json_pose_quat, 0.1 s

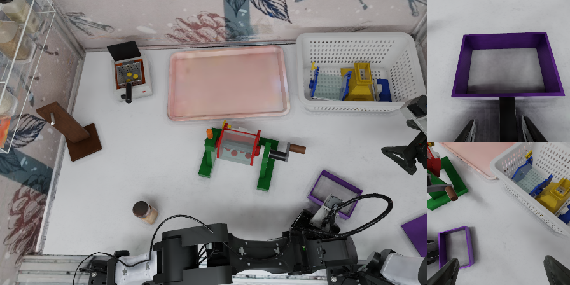R 299 -358 207, 50 50 -71, 70 -71 -1, 94. L 153 -202 24, 64 -38 -67, -52 -85 -2, 50. Camera -11 7 905, 40 8 -91, 2 -100 -8
{"right": {"position": [0.299, -0.358, 0.207], "rotation": [0.148, -0.856, -0.350, -0.351], "gripper": 0.094}, "left": {"position": [0.153, -0.202, 0.024], "rotation": [0.101, 0.878, -0.252, 0.394], "gripper": 0.050}}

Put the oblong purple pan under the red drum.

{"left": {"position": [0.151, -0.208, 0.025], "rotation": [0.112, 0.879, -0.252, 0.389], "gripper": 0.049}}
